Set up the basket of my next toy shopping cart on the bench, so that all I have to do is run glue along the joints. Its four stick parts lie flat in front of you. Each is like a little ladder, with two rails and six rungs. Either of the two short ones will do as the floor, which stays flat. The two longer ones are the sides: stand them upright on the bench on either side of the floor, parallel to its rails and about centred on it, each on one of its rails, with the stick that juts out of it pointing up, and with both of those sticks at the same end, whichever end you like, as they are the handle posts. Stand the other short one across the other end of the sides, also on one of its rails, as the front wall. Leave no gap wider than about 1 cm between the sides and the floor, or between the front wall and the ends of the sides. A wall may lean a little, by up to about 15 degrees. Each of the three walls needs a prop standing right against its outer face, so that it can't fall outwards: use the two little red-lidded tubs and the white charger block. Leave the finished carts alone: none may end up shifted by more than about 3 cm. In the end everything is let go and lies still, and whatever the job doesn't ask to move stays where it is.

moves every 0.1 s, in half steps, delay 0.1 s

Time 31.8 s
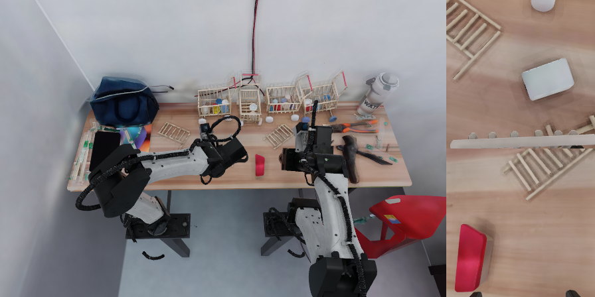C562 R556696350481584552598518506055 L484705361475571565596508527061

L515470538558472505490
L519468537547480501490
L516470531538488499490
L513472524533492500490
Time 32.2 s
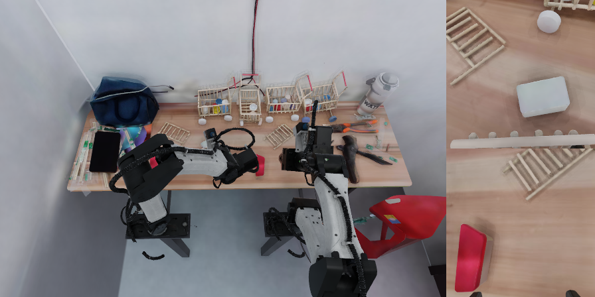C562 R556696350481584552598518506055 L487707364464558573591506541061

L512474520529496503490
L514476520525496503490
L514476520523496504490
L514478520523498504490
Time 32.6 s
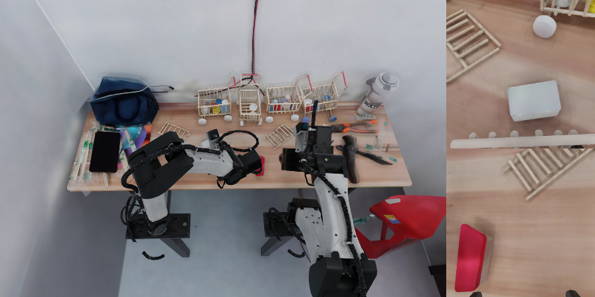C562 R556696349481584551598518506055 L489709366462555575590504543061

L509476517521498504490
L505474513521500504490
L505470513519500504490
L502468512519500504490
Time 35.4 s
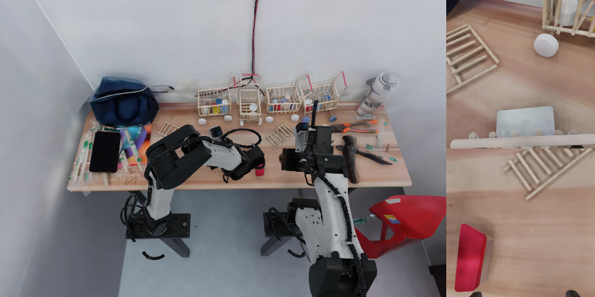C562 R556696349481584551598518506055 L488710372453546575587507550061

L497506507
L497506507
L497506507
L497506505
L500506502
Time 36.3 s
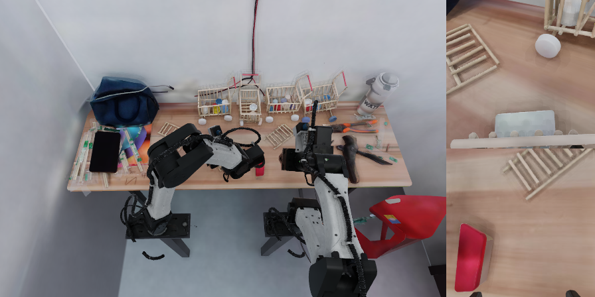C562 R556696349481584551598518506055 L488711373452546575586507551061

hold
hold
hold
L498504500
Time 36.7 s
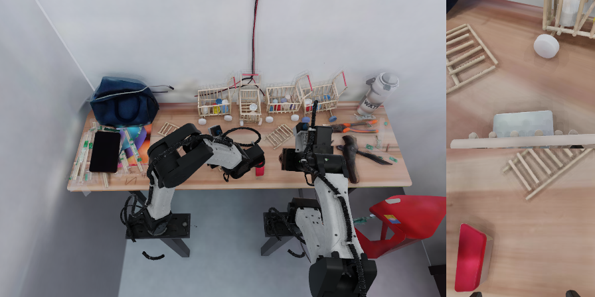C562 R556696349481584551598518506055 L488711373452546575586507551061

L496508501496498503490
L496510503
L496512501
L498508500
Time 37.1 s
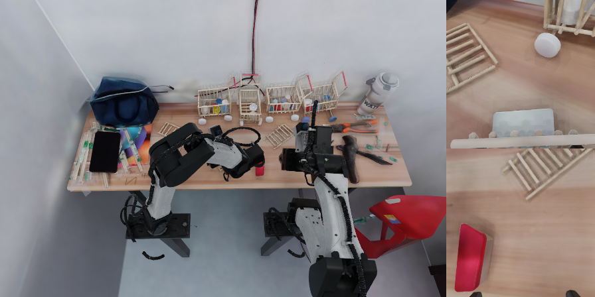C562 R556696349481584551598518506055 L487712374451546574585508551061

L500504500
hold
hold
L500502498498500500528
L500502498498500500528
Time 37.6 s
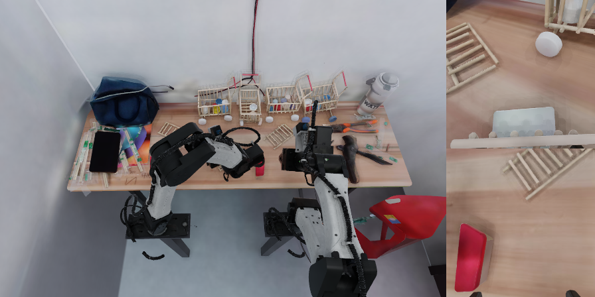C562 R556696349481584551598518505055 L487712374451546574585509551068

L500502498498500500519
hold
hold
L500500500
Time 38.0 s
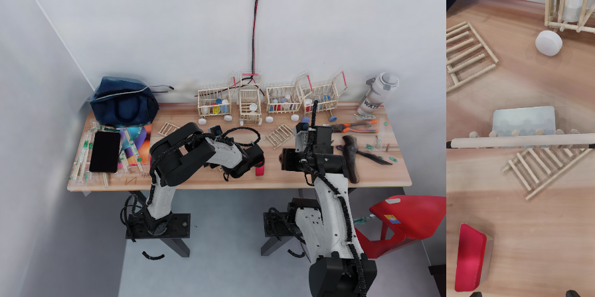C562 R556696349481584551598518505055 L487713374451547574585509551087

L503498493500502500500
L506496487500506500500
L508494476500510500500
L510492469500512500500
L513484461502516498500
L513472461503516493500
L513456461506516487500
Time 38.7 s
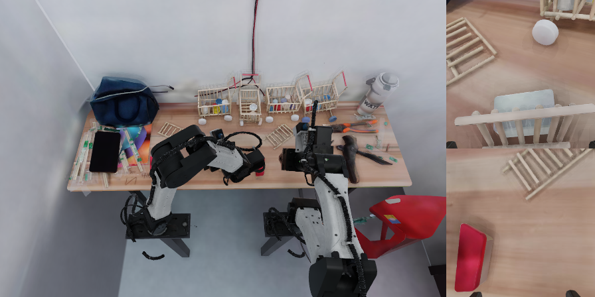C562 R556696349481584551598518505055 L489713369455547576588511546087

L513446463509516482500
R482506499 L497446462507516482500
R461514497 L480452461505516483500
R451520499 L453464466499514484492
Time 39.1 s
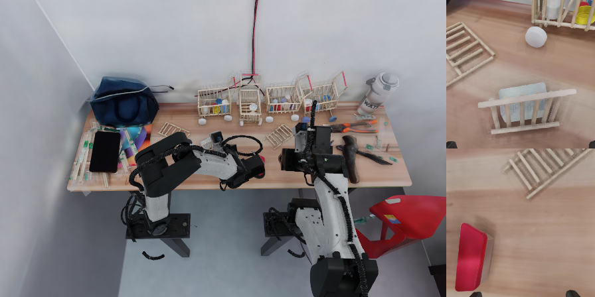C562 R553697348480585549598518508055 L489706364464548580592503540087

R457516508504508501500 L437476469493514485492
R475504519508514500500 L447486478494514489495
R480498524511516502500 L442492483488514490493
R481498526511514502500 L436498486484514491493
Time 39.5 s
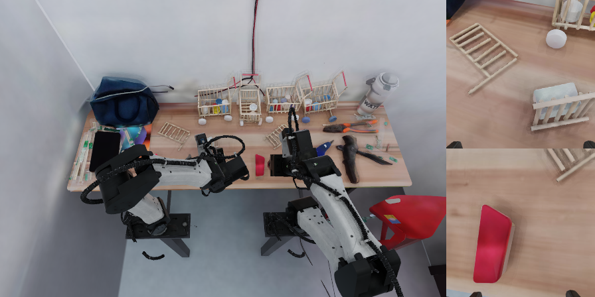C562 R546700346480586547598517509055 L479703360471552580594500534077

R476500523511512502500 L426500484482516491500
R476504521509510502500 L427500481478520492494
R476504521509510502500 L429504481474524493494
R482504522507510503500 L452508483479522496500
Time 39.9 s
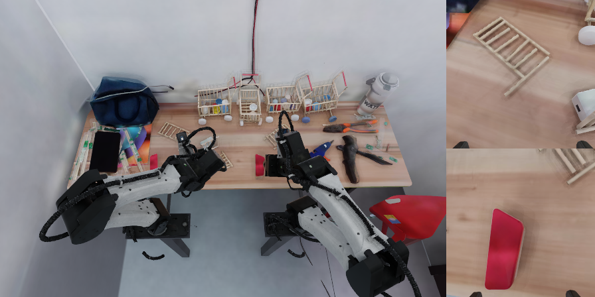C562 R542702346481585549598517509055 L464701358476561575594497533068

R480502522507508503500 L455514478478526500495
R476504523507508503500 L452522473472528503495
R469506520508506500500 L440520473474526501493
R467506519508506500500 L446516472476528501495
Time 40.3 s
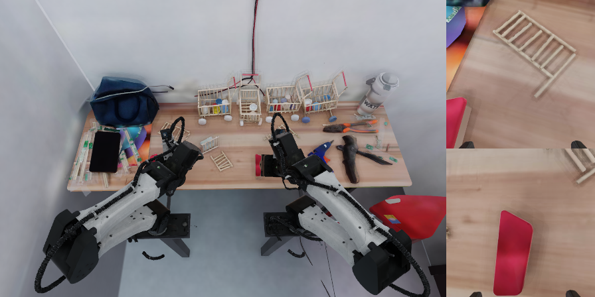C562 R540703347481585548598517508055 L455701357480567571595497530063

R478502521509508502500 L464520472478530500495
R488498523509510502500 L479524476480530500500
R496496521509510502500 L490520480485530499500
R495496517507506503500 L493516485489526498500
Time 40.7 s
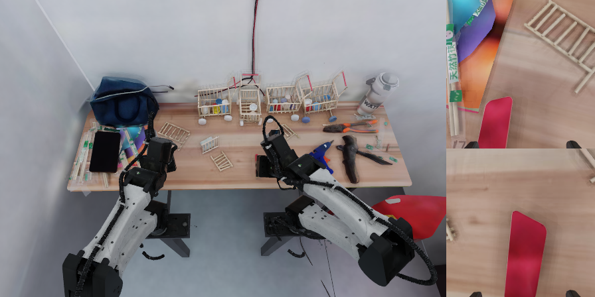C562 R537704347482585549598517507055 L443702354482575564596501527058

R495496515507504503500 L504510491495522497500
R495496515507502503500 L505506495499520496500
R496498513 L503502495501518494495
R498498509 L495500497501514494495
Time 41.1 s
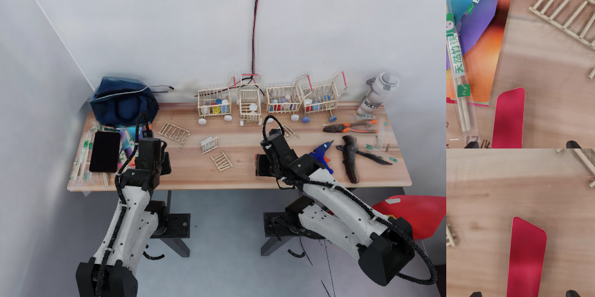C562 R536703348481584551598518506055 L441704352484578560597502522056

R499500504 L506498499503514495500
L511496502505516495500
L507492503505514495500
L498492502505512495500
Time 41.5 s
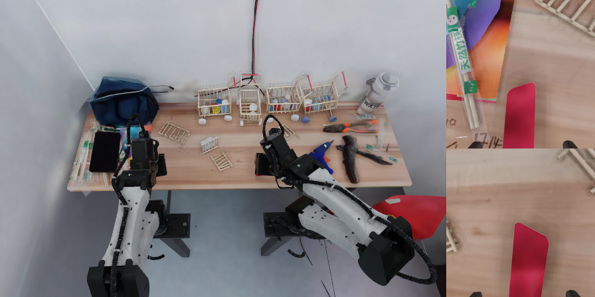C562 R536703349481583552598518506055 L439704351486580559598502520053

L499490504506512497500
L508486509509512496500
L514486510509512496500
L514486511509510496500
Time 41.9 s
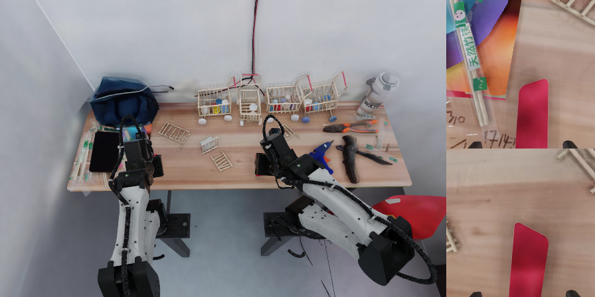C562 R536703349481583552598518506055 L437705350487581558598502519053

L512484512509508496500
L512484512511506496500
L512484510511506496500
L510486510509506496500
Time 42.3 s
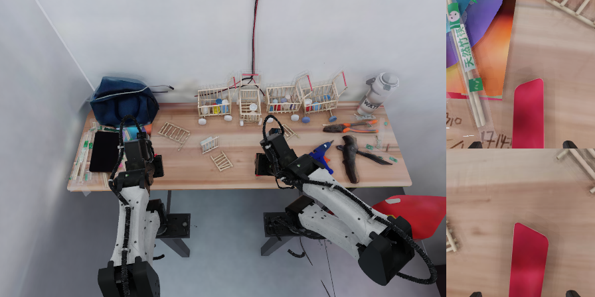C562 R536703349481583552598518506055 L437705350488581558599502517053

L506488509508504498500
L503490507506502499500
L499492506
L499494506
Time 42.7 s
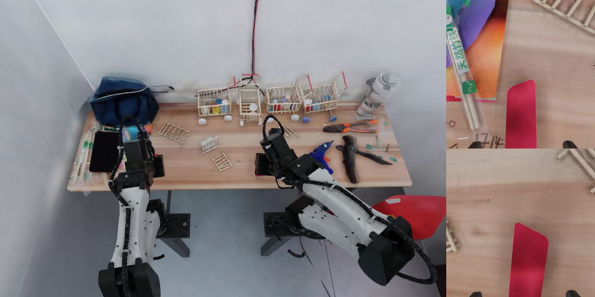C562 R536703349481583552598518506055 L439704351491580560599500515053

L497494507
L497494507
L499494506
L499494506
L499494504
L498496502
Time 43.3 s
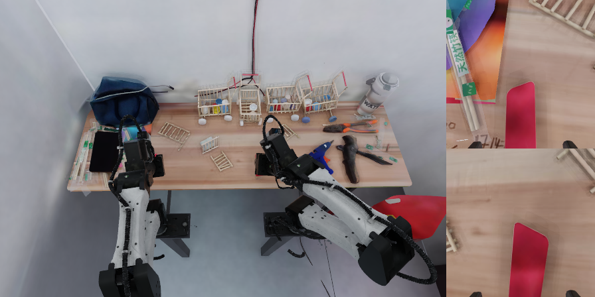C562 R536703349481583552598518506055 L439704351491579561599500515053

hold
hold
R498512500491502494500
R496524503484504489500
R493534505477506484500
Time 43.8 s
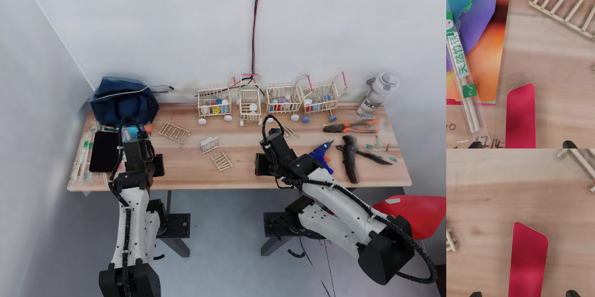C562 R536706348484586548599516505055 L439704351491579561599500515053

R490528510477506484500
R490518520481506485500
R491518526481508485500
R495516525483508487500
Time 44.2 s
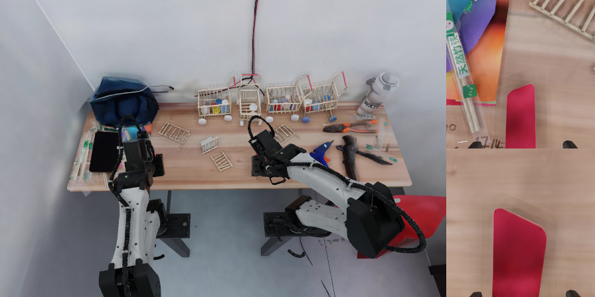C562 R536714348494594534600506502055 L439704352491579561599500515053

R495512525488506488500
R496504523493506493500
R498498523497506496500
R498494521
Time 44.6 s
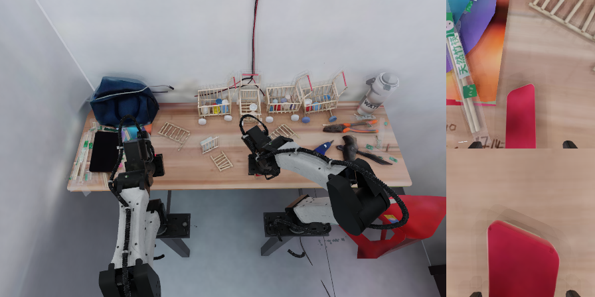C562 R536718349501597524600498500055 L439704352491579561599500515053

R498492519
R495488517
R495488517
R495488517
R495488517
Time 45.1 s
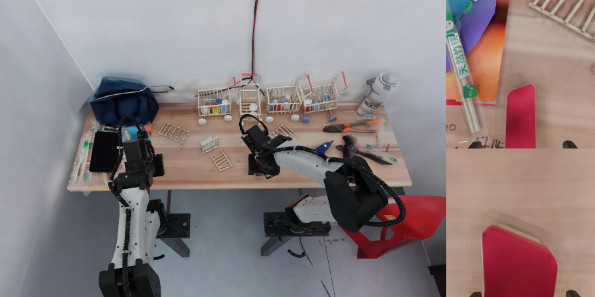C562 R536718349502597524600498500055 L439704352491579561599500515053

R497490515502502500467
R500494510502502500467
R503498504500502498483
R502498500500500498491
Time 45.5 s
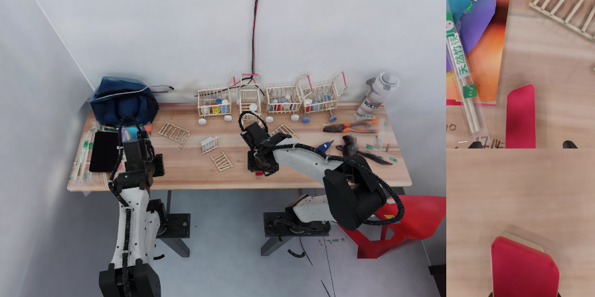C562 R535717351502597525600499498032 L439704352491579561599500515053

R502498500500500500491
R502496500500500500491
R502488498505500503490
R500478498509500506490
R494466501516496511490
R489456504521494514490
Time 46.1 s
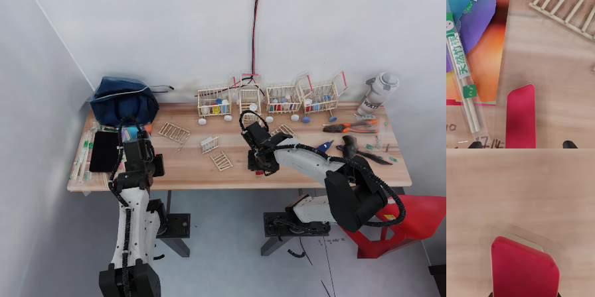C562 R535714352499596529600501498032 L439704352491579561599500515053

R477462507516484511490
R467470510513474506490
R456482515508462500490
R445480523508450500490
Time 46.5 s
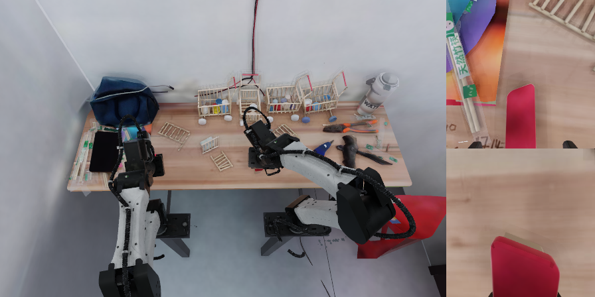C562 R533710354494593536600505503032 L439704352491579561599500515053

R441486524506444499490
R439490520504440499490
R432490519504438501490
R432488517505440503490
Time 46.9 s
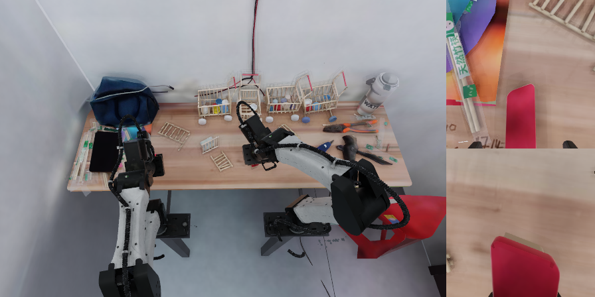C562 R528708358491593535597500524032 L439704352491579561599500515053

R441490511503450506490
R445490509503458506490
R450492506501464506490
R450492506502468508490
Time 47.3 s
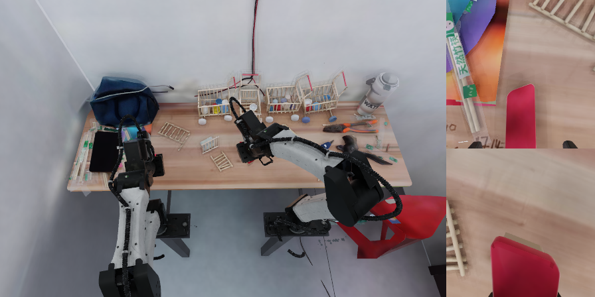C562 R523708361487593534592498540032 L439704352491579561599500515053

R452492505502470508490
R454492505502472508490
R454492505502472508490
R454492505502474508490
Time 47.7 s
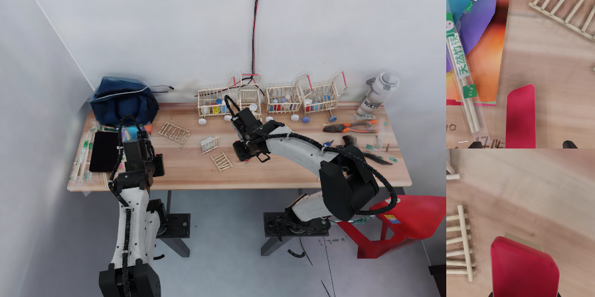C562 R520707363485593533588497547032 L439704352491579561599500515053

R457492500502478510490
R463494497502480510490
R469494496500484510490
R471494495500484508490
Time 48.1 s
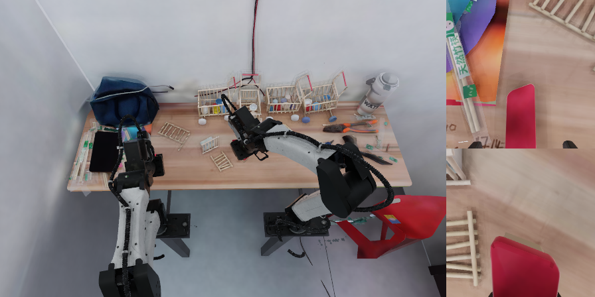C562 R519707364484593533586497550032 L439704352491579561599500515053

R473494495500486508490
R473494495500486508490
R477496496500488508490
R483498497499492506490
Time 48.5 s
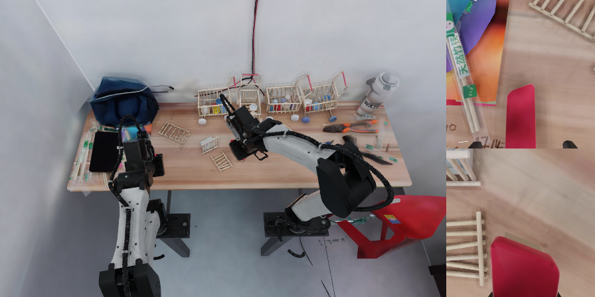C562 R517707363481593532585498553032 L439704352491579561599500515053

R490498500
R494498501
R498498500
hold
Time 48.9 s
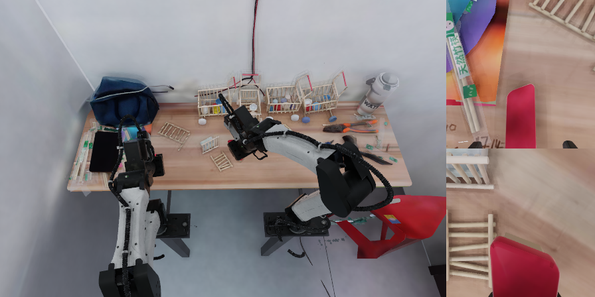C562 R515706363478592531583501556032 L439704352491579561599500515053

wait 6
R500516502497504496490 L498508502489500498500
R497530505493506493490 L496518503479500498500
R496538509490508492490 L496524503469500496500
R496536513490508492490 L496534501462500495500
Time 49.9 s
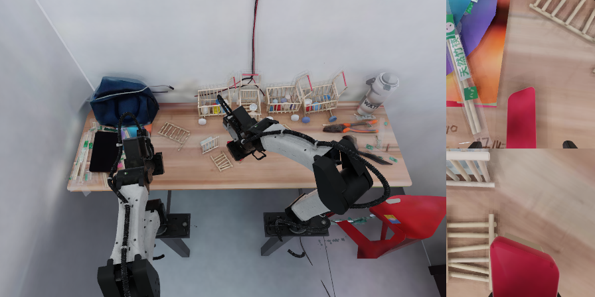C562 R514709363480594529583500556032 L438704352491581558599500515053

R495526515493508495490 L498536498464500495500
R497522517495508495490 L497538496466500494500
R499522515495508495490 L499538494469500496500
R501520514495508495490 L499534494471500495500
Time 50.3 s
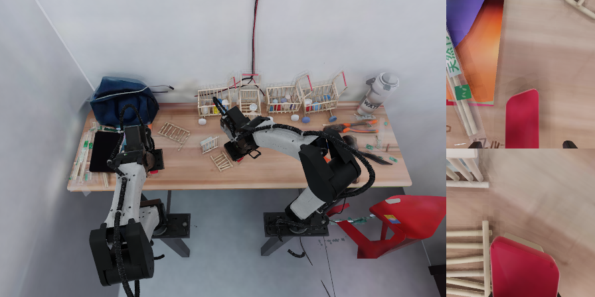C562 R513714364484596524583500556032 L438709354494591542599499516053

R504514511497508496490 L501528494475500497500
R506506509500508498490 L503524493479502498500
R507504507500508498490 L502526489479502498500
R507502505500508498490 L504524487481502498500
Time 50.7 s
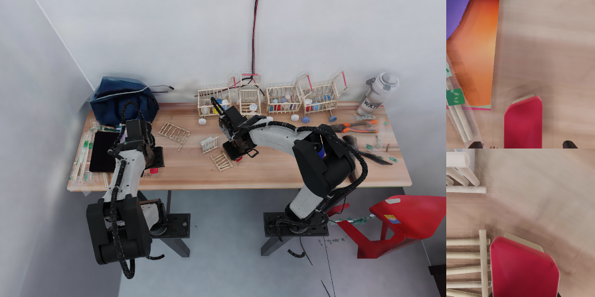C562 R513716365485596523583500556032 L438712355495594534599499516053

R507502505500508498490 L504524487481502498500
R509502504500508498490 L504524489479502496500
R509504504500508498490 L504524489481502498500
R507504503 L503520485485502497500
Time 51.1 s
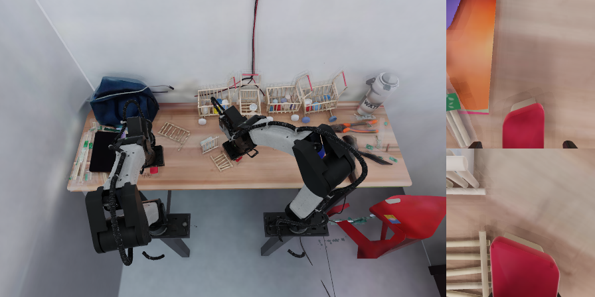C562 R512716365485596523584500554032 L437714356496596528599499516053

R505502503 L504516481487502498500
R505500503 L505514483489502498500
R504500501 L505514483489502498500
R504500501 L505514483489502498500
